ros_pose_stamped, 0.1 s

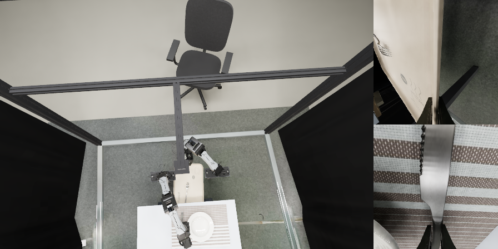R 377 -88 23, -15 -2 -99, 5 -100 1, 13. L -99 5 -110, 70 0 -72, -72 3 -70, 8. Camera 144 -39 1758, -32 2 -95, 7 100 0
right_pose: {position: {x: 0.3772, y: -0.0880, z: 0.0226}, orientation: {x: 0.997, y: 0.026, z: -0.076, w: 0.007}}
right_gripper: {position: 0.0132}
left_pose: {position: {x: -0.0993, y: 0.0053, z: -0.1097}, orientation: {x: -0.647, y: 0.663, z: -0.261, w: 0.271}}
left_gripper: {position: 0.0083}

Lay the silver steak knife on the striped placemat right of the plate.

right_pose: {position: {x: 0.3761, y: -0.0898, z: 0.0170}, orientation: {x: 0.996, y: 0.012, z: -0.089, w: 0.005}}
right_gripper: {position: 0.0068}
left_pose: {position: {x: -0.0982, y: 0.0036, z: -0.1086}, orientation: {x: -0.646, y: 0.663, z: -0.265, w: 0.270}}
left_gripper: {position: 0.0013}
